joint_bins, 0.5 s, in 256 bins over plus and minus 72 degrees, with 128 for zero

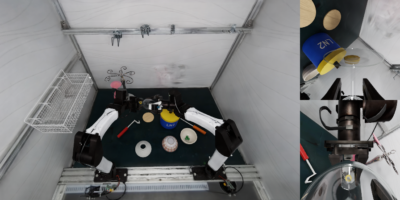R joints 34 99 74 8 -40 -59, 354 70 266, 23 95 -22, 69 0 73, 70. L joints -13 89 68 -16 38 -101, 396 107 224, 47 -75 -46, 70 -1 72, 35. Camera -131 64 888, 64 -1 -77, -2 -100 0

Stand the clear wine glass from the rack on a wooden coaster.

128 128 128 128 128 128 174 136 118 128 114 134 136 110
